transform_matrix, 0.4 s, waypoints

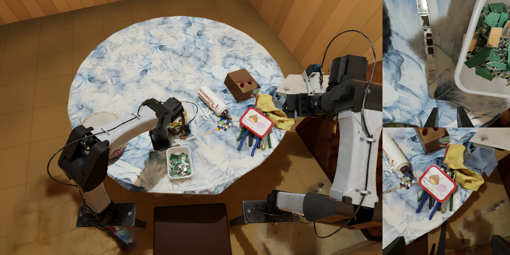R 272 -346 303, 46 3 -89, 3 -100 -2, 92. L 242 110 74, -5 4 -100, -95 -31 3, 21. Camera -88 17 867, 46 -3 -89, -2 -100 2
right matrix: 0.888 0.026 0.460 0.272 0.014 -0.999 0.029 -0.346 0.460 -0.019 -0.888 0.303; gripper: 0.092
left matrix: 0.307 -0.951 -0.047 0.242 -0.950 -0.309 0.044 0.110 -0.056 0.031 -0.998 0.074; gripper: 0.021

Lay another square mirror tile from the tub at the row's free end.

right matrix: 0.888 0.026 0.460 0.272 0.014 -0.999 0.029 -0.346 0.461 -0.019 -0.887 0.304
left matrix: 0.229 -0.973 -0.004 0.170 -0.973 -0.229 0.017 0.046 -0.017 0.000 -1.000 0.087; gripper: 0.020
